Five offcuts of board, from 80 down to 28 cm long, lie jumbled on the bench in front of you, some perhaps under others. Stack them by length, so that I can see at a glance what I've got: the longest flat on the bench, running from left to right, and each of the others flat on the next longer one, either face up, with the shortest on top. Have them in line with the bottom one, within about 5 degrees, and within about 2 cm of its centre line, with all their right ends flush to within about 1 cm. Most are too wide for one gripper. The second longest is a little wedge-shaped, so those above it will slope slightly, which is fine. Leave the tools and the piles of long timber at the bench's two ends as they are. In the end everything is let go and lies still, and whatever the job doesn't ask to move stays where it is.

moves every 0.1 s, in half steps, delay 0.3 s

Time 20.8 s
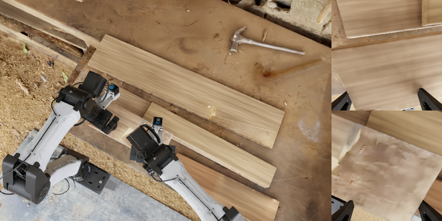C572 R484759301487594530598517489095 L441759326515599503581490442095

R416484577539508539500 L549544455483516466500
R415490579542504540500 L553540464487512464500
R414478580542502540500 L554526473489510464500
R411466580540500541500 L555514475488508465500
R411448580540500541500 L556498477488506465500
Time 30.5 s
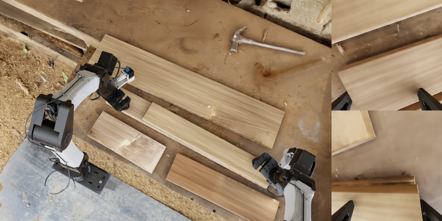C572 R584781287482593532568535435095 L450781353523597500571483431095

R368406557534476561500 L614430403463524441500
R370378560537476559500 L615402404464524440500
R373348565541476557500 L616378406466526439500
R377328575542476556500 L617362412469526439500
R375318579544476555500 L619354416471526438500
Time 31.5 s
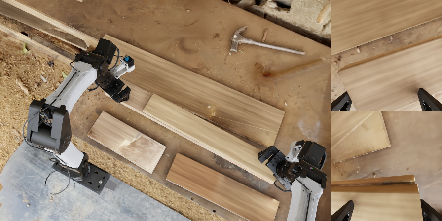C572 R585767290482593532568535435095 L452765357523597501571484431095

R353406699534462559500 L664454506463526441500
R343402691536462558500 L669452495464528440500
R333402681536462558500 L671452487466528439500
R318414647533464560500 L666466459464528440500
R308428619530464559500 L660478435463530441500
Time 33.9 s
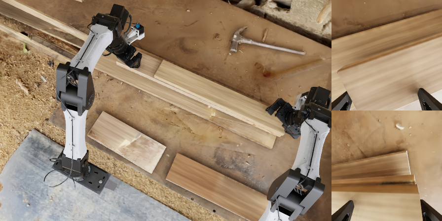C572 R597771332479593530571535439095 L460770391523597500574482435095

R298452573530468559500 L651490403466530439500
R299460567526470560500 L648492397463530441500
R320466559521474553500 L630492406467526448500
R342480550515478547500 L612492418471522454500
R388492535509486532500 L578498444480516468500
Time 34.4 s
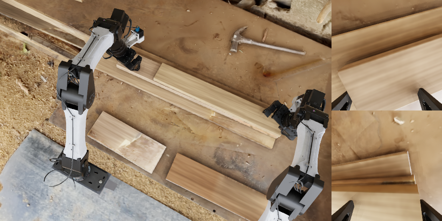C572 R597776332479593529571535439095 L460776391522597498574482436095

R431504522503492519500 L544506468488512481500
R461504510499498510500 L516502488493506488500
R493504497497502502500 L489500505498502497500
R503488493 L480480510
R511470488499502503500 L472462515
R513434487 L475442509
R512402490 L473436495492500498500
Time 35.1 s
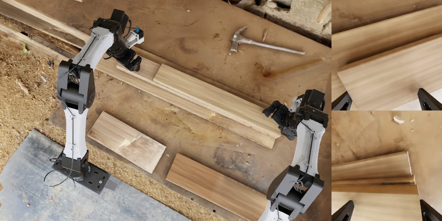C572 R597776332478593529571535439095 L459776391523597498574481435095

R508386479 L491446459490502499500
R495396458500500500500 L506458430488502500500
R479428421494500499500 L524476388490504499500
R476438402497502495500 L544472366499504498500
R477452392501502490500 L563476356508502495500
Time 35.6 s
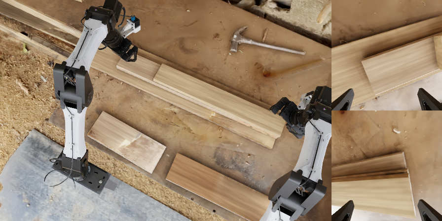C572 R600765331478593530570536438095 L457764393525597500573481435095

R489462403507502484500 L571482365514500491500
R497476412509504480500 L569494376515496490500
R500486413506504480500 L566502380515492490500
R500492413506504480500 L566506380514492491500
R502492413507502477500 L566504380515490493500
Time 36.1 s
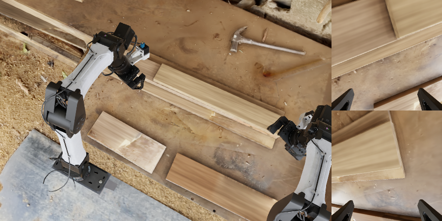C572 R593760309477594525568534435095 L466761362524597494569478431095

R501494412505502478500 L566504383515488493500
R501494412505502478500 L561506383515486493500
R500496410503502479500 L560508385515486493500
R500498406503502479500 L560510385515484493500
R499500404502502480500 L562510385515482493500
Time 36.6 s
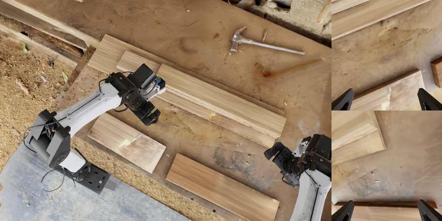C572 R589762290482595524568530433095 L479762334527596496565479427095

R499500404502502480500 L562510385514480491500
R497504405500502481500 L563508390514480491500
R496506403498502482500 L564510391512478490500
R497514417498500485500 L554520414512478493500
R495520428496498486500 L553524434512478493500
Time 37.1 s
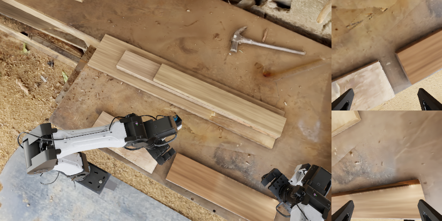C572 R586764267491596525567525430095 L493763300529596499561481423095

R496522453495496489500 L543518471510478489500
R501518471496496490500 L535514495510480489500
R507508489497496492500 L525506513510484489500
R512500497499498491500 L517504515509488492500
R512496500499500491500 L512502516507492493500
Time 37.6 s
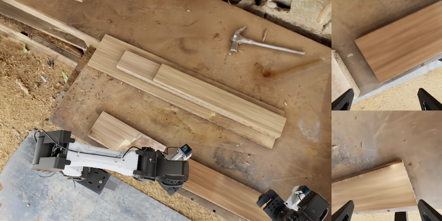C572 R584768253496597525567521429095 L501768280529596503564483425095

R511496498500500493500 L510504515507494496500
R511496498500500493500 L509504514507496496500
R508496497500500493500 L507504515507496496500
R508496497 L506504513508496497500
R505496497 L502506511504496500500
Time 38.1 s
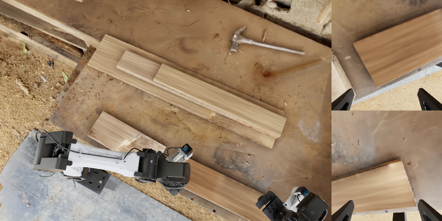C572 R584769252496597525568521430095 L502768281531595505566482427095

L497508507
L495506503
L496504500
hold
hold
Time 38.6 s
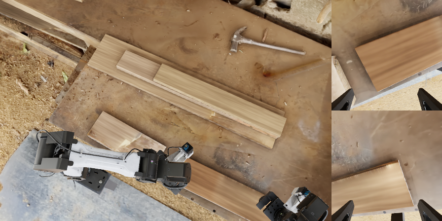C572 R585768252499597525569519430095 L504768282533594508567483428095

hold
R499506503 L502506499
R501512502 L503512498
R502526503 L508528497
R504536502 L511538495
R505542504 L513542494
R504542507 L516538495
R505536508 L516528495
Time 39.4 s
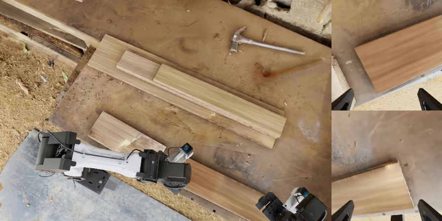C572 R585770252500597525569518430095 L504770282532594508567483428095

R505530511 L514524496
R503526512 L513520494
R502524511 L511520495
R501524509 L510520494
R498524508 L508522495
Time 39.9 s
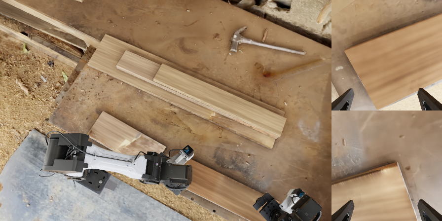C572 R585778251499597524568518429095 L505779282531595509568484428095

R495524508 L503528493
R490528506 L500532493
R482532505 L499534491500502504500
R475534502494500506500 L503534489
R457534496493498516500 L528520477498506494500
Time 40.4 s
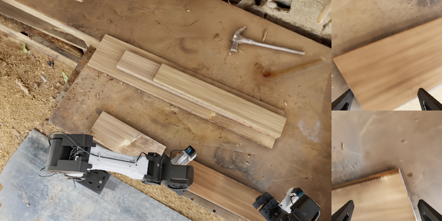C572 R585780253501596528569520430094 L508780282536593508567480429094

R443536491492498524500 L554506466494508483500
R500500500500500500500 L500500500500500500500
R500500500500500500500 L500500500
L499498498
hold
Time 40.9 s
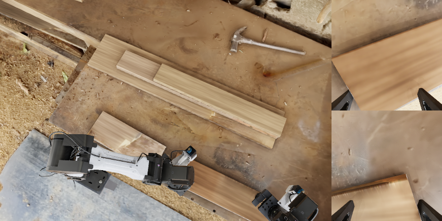C572 R585780256502595531570521431094 L509780282537593509568480429095

R496500498
R494500494497500502500
R493500488492500505500 L499500498500504504500
R489500483489500505500 L500500496500504507500
R485502484487500506500 L501500494500504507500
R482502483486500509500 L503502493500506507500
R474504485489500512500 L514498489497508499500
R468506490491500515500 L527494483496508493500
R454506494492498521500 L547480473493510481500
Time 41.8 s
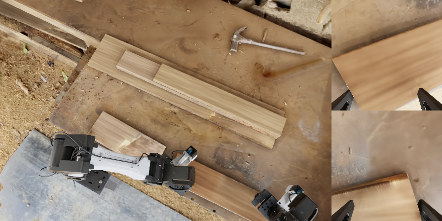C572 R585780256501595530570521431094 L509780282535593509568481429095

R442508494494496528500 L569468464489512471500
R429508495496496535500 L589450454484516460500
R414508495499494543500 L611434444482518450500
R399508497501492551500 L631416434478522438500
R386506499504492559500 L651396424476524428500
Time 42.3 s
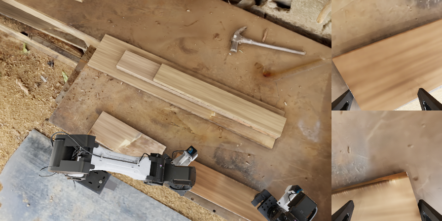C572 R585780255502596529570520431095 L509780282534593509568482429095

R380500500504492563500 L661376418473526420500
R372494503507490567500 L674358412471528412500
R374482506508490566500 L677340413471528409500
R377472507510490565500 L681322412474528406500
R379450510510490565500 L678300412473528404500
R381428513511490562500 L678280412473528404500
R385410527512490561500 L674262424474528406500
R387402542516490559500 L673248436474528406500
R393410577515490557500 L674252476476532406500
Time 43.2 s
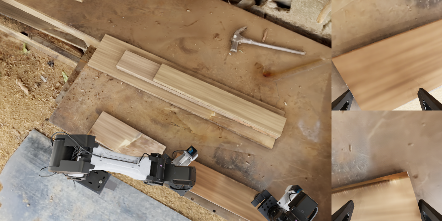C572 R584778255500596528570520431095 L509779281534594509568482429095

R396420605513490558500 L675264508479536410500
R402436637511490559500 L676284540481540413500
R406442656512492556500 L675298557485544415500
R409442668512492554500 L675316565485548420500
R411440674515492550500 L673336564488552425500
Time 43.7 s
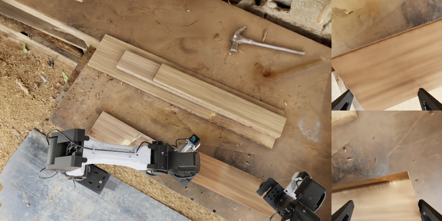C572 R586763266501596530573520434095 L510768291531595509571483431095

R412444676514490545500 L670352561488554428500
R406446677516488544500 L664364555487554430500
R403454679515486543500 L661380553485554434500
R399462682515484543500 L657394550484554437500
R393472683514484541500 L655408544483554440500
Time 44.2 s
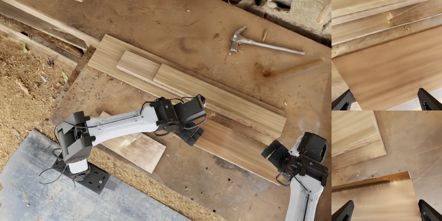C572 R589757294498596528571521433095 L515758322530595509572483433095

R387480682514484541500 L651420537482554441500
R379490657514482541500 L646434510480554442500
R372498635514482541500 L641444484478554443500
R365500594512482542500 L633446440478552443500
R365496571513482539500 L629444416478550443500
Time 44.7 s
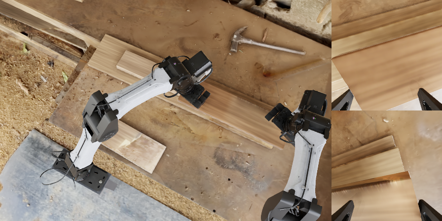C572 R595755324498596528570521432095 L520756352529596508572484433095

R364486557516480540500 L627434401480548442500
R364478557519480538500 L630428402482546441500
R366478561521480537500 L632426405482544438500
R367476562521480537500 L633426407482544438500
R367476562521480537500 L633426407482544438500
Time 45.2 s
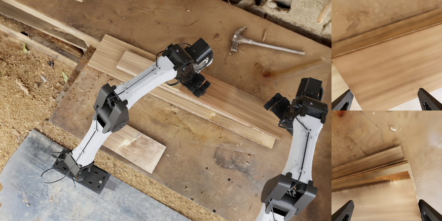C572 R595759331496597524569520430095 L521759360527596504570483431095

R367476562521480537500 L633426407482544438500
R368476564522480536500 L634426409482542438500
R368478564522480536500 L634426409483542440500
R368482569522480536500 L635428410482542438500
R370486572522480536500 L637432409482542438500
